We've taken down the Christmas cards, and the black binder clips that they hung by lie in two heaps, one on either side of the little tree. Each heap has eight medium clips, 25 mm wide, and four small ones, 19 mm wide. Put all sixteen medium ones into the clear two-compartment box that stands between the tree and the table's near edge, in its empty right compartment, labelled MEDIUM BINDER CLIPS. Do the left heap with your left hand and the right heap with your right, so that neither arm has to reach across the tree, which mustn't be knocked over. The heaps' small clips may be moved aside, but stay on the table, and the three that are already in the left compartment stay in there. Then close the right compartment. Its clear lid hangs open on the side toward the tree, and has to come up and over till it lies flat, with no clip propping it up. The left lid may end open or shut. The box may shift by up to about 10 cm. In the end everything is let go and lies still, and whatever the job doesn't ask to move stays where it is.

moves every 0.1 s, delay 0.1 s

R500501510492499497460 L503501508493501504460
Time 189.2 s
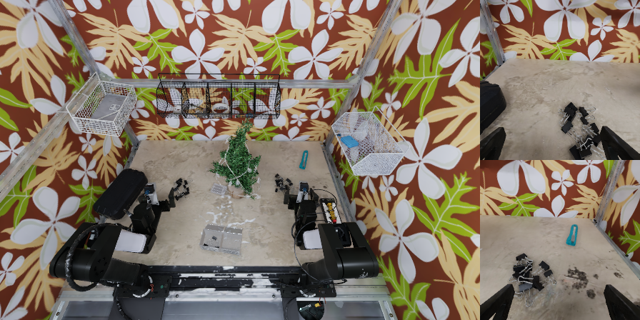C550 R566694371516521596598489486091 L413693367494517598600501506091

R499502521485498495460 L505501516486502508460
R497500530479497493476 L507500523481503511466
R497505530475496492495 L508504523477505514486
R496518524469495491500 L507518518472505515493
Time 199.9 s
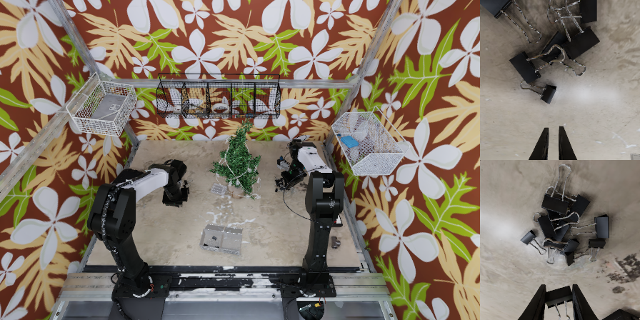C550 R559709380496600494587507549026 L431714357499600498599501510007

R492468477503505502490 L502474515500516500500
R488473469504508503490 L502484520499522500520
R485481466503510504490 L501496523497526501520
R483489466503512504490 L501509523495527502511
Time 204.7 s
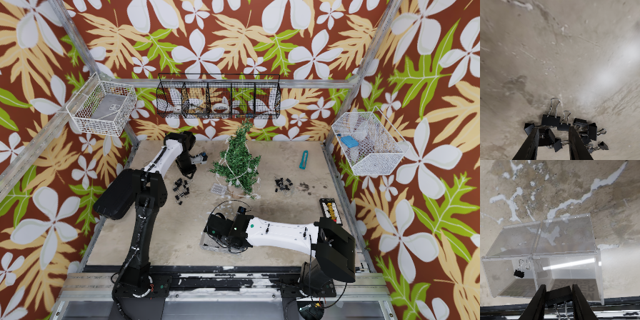C550 R490702318487595529594521474026 L435711396499600499557500418026

R497498506503501501490
R499499503
hold
hold
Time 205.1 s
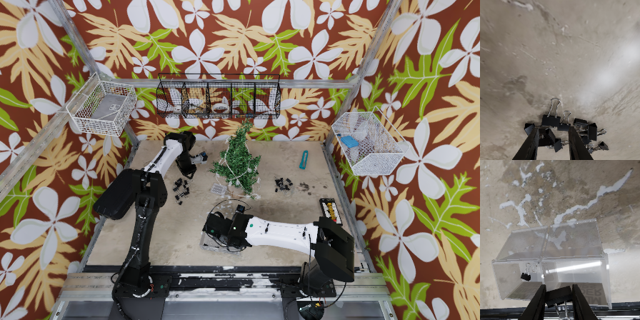C550 R489701319486594532594523474026 L435711396499600499557500418026

hold
hold
R498508501 L500507500500502500500
R497517502500499500490 L500514501500503500500
R497524502500498500490 L500520501501503500500
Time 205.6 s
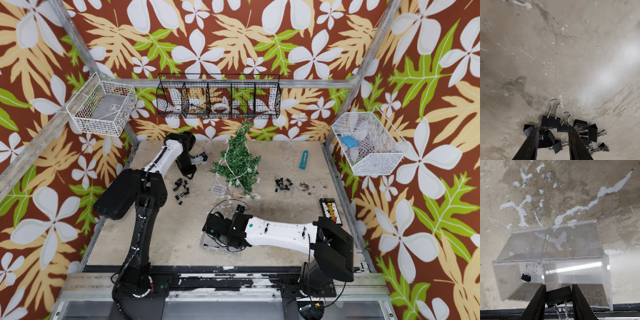C550 R488702320486593533594523474026 L435712396499600498557499418026

R500528502 L501519503502503499500
R502522501 L501511505503503499500
R501520501499497500490 L502504508505502499500
R501518501499497500490 L502502508505502499500
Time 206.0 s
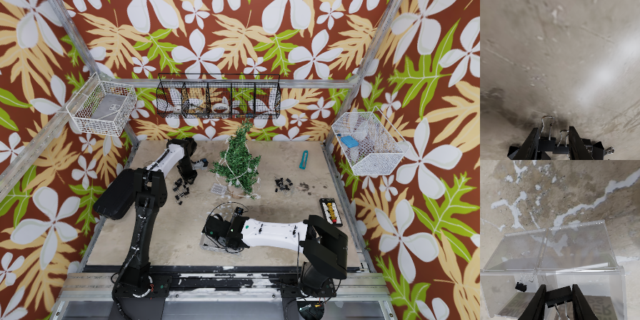C550 R487708321485593533594524474026 L435720394498600496556498417026

R502519500499496499490 L501504504503502499500
R503518498499497499490 L501502504503502499500
R503516497499497499490 L501502504502502499500
R503515497498497499490 L501502503
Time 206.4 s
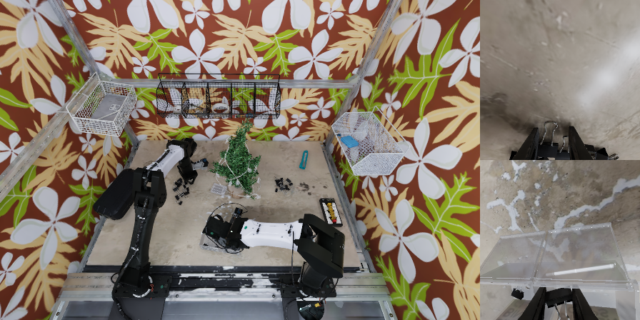C550 R486712322485593533594524476026 L435721395499600498556499417026

R503515497498497499490 L501502503
R504516497498497499490 L501502502
R504515497498497499490 L501502502
R504512496498497499490 L501502502
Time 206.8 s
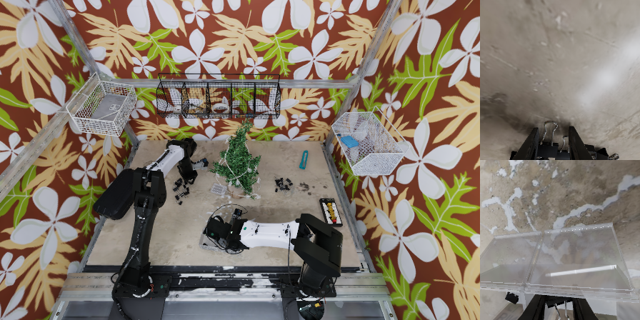C550 R486714322484593534594524477026 L435721395499600498556499417026

R504510496498498499490 L501502502
R505508496498498499490 L501502502
R505508496498498499490 L501502502
R505508496498498498490 L501501502
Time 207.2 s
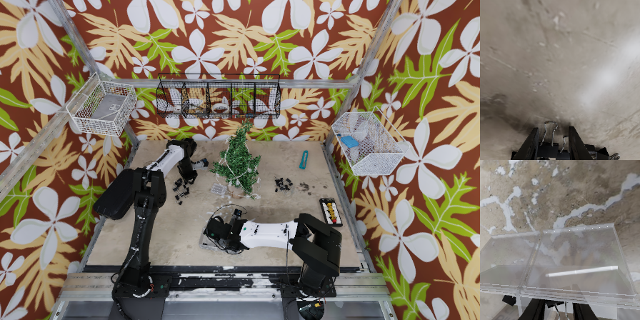C550 R486715322484593534594525477026 L435721395499600498555499416026

R505507496498498498490 L501501502
R505506496498498498490 L501501502
R504504496
R502502497 L499501499
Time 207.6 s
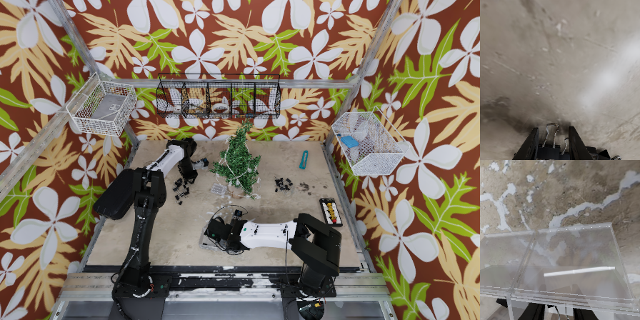C550 R487717322485593533595523478026 L435721396500600500555500416026

L499501497
L498502496
L498501497
L499501497
